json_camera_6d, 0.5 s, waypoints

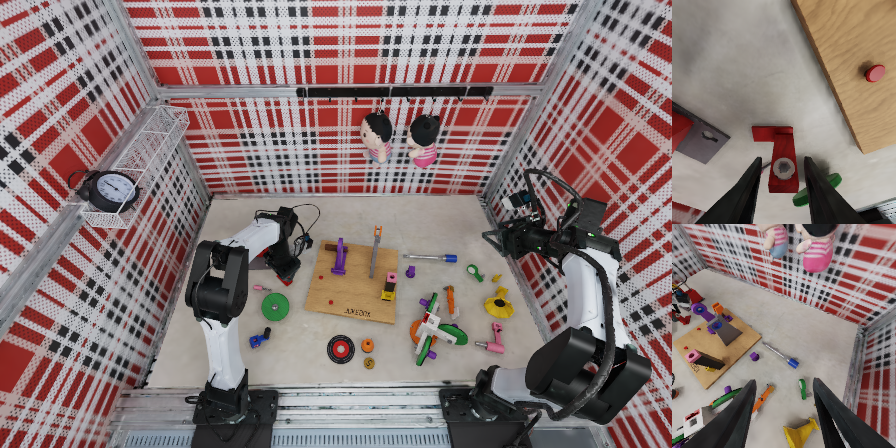R 411 18 763, -41 -18 89, 87 -38 32, 61. L -160 158 943, 1 64 77, 71 54 -46, 46. Camera 880, 0 -64 -77
{"right": {"position": [0.411, 0.018, 0.763], "rotation": [-0.282, -0.907, -0.314, 0.867, -0.381, 0.321], "gripper": 0.061}, "left": {"position": [-0.160, 0.158, 0.943], "rotation": [0.706, -0.547, 0.450, 0.708, 0.539, -0.456], "gripper": 0.046}}

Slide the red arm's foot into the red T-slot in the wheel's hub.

{"right": {"position": [0.411, 0.018, 0.763], "rotation": [-0.282, -0.906, -0.314, 0.867, -0.381, 0.322], "gripper": 0.060}, "left": {"position": [-0.160, 0.158, 0.944], "rotation": [0.706, -0.549, 0.448, 0.708, 0.540, -0.455], "gripper": 0.002}}
